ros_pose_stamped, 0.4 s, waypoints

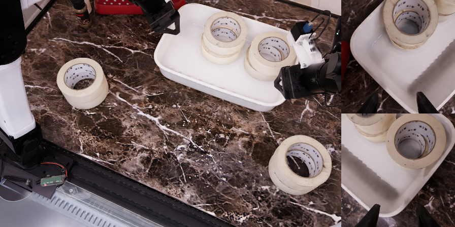R 372 -190 121, 37 36 -86, 63 -77 -5, 49. L 414 124 135, 32 -34 -89, -71 -70 1, 50. Camera -86 -96 717, 41 18 -89, 40 -92 0
right_pose: {position: {x: 0.3722, y: -0.1898, z: 0.1208}, orientation: {x: -0.910, y: -0.318, z: -0.242, w: 0.113}}
right_gripper: {position: 0.0495}
left_pose: {position: {x: 0.4140, y: 0.1237, z: 0.1349}, orientation: {x: 0.896, y: -0.375, z: 0.218, w: 0.097}}
left_gripper: {position: 0.0502}

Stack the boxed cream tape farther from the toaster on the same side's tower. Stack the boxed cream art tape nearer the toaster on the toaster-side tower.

right_pose: {position: {x: 0.4448, y: -0.1157, z: 0.1203}, orientation: {x: -0.785, y: -0.542, z: -0.239, w: 0.181}}
right_gripper: {position: 0.0506}
left_pose: {position: {x: 0.5178, y: 0.0408, z: 0.1270}, orientation: {x: 0.941, y: -0.165, z: 0.293, w: 0.049}}
left_gripper: {position: 0.0507}
